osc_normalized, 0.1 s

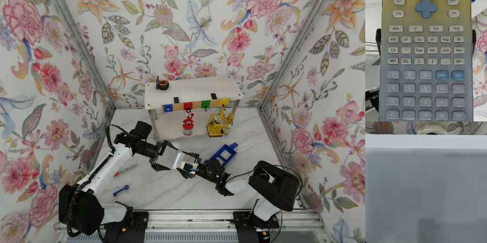R 239 45 148, 50 86 -10, 77 -39 50, 81. L 212 85 222, -8 -84 -54, 78 -39 49, 92. Camera -110 31 878, 64 1 -77, 0 -100 -1

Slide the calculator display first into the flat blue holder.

[0.000, 0.000, 0.000, 0.000, 0.000, 0.000, 0.12, 0.001, -0.012, -0.006, 0.000, 0.000, 0.000, -1.00]
